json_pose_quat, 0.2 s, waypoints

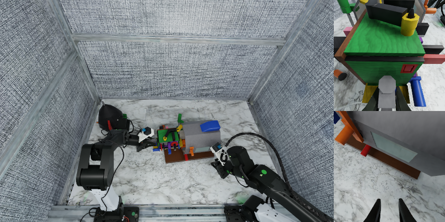R 203 -162 134, 51 36 -78, 57 -82 -1, 26. L 327 144 110, 12 -90 -42, -99 -13 1, 22. Camera -92 98 900, 63 -3 -78, -1 -100 3
{"right": {"position": [0.203, -0.162, 0.134], "rotation": [0.103, -0.900, -0.283, -0.315], "gripper": 0.026}, "left": {"position": [0.327, 0.144, 0.110], "rotation": [0.357, 0.636, -0.554, 0.401], "gripper": 0.022}}

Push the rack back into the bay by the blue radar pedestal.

{"right": {"rotation": [0.103, -0.900, -0.283, -0.314]}, "left": {"position": [0.325, 0.130, 0.107], "rotation": [0.360, 0.636, -0.557, 0.393], "gripper": 0.018}}
